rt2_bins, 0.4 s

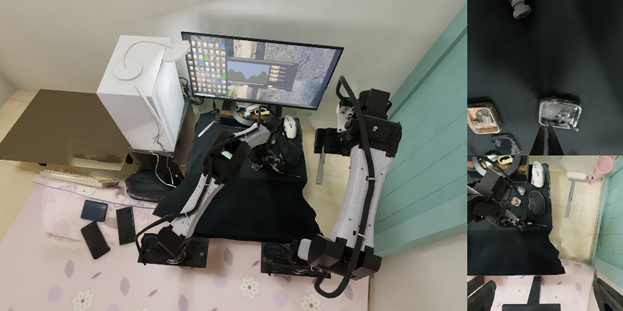R 274 -249 425, 45 0 -89, -1 -100 0, 92. L 416 -74 39, 3 -2 -100, -83 55 -4, 2. Camera -131 8 1062, 48 3 -88, 7 -100 1

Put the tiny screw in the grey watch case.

0 128 128 128 128 128 128 0 124 130 120 131 132 128 255
